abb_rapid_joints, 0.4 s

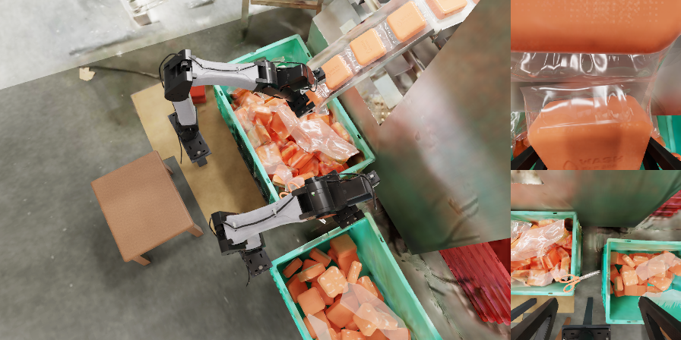R joints -13 77 99 -84 -4 -11, 277 -275 653, 48 -1 -88, -1 -100 1, 92. L joints -23 91 74 -38 -6 -20, 390 84 506, 56 -12 -82, -7 -99 10, 92. Camera -36 -352 1662, 13 25 -96, 88 -48 0
T_ROB_R: MoveAbsJ [-12.6,76.6,99.3,-83.7,-4.4,-11.2], vmax, fine, tool0;
T_ROB_R: g_MoveTo 92.0;
T_ROB_L: MoveAbsJ [-23.4,91.1,73.8,-37.7,-5.9,-19.7], vmax, fine, tool0;
T_ROB_L: g_MoveTo 91.7;

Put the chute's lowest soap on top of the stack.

T_ROB_L: MoveAbsJ [-23.8,91.7,75.1,-39.5,-8.5,-21.3], vmax, fine, tool0;
T_ROB_L: g_MoveTo 92.0;
